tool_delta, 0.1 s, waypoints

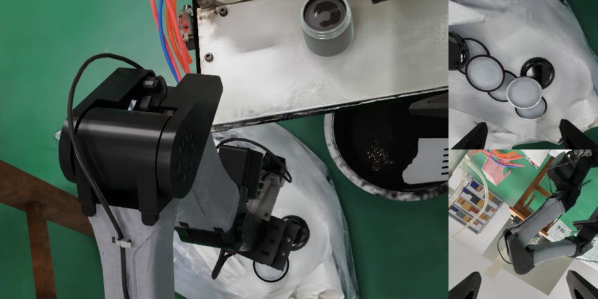R 34 460 225, -92 39 1, 25 60 -76, 92. L -176 913 166, 5 99 11, 92 0 -40, 79. Camera 1013, -24 92 31, 97 25 0

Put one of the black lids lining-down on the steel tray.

R500501500499500499500 L499500509500500499499
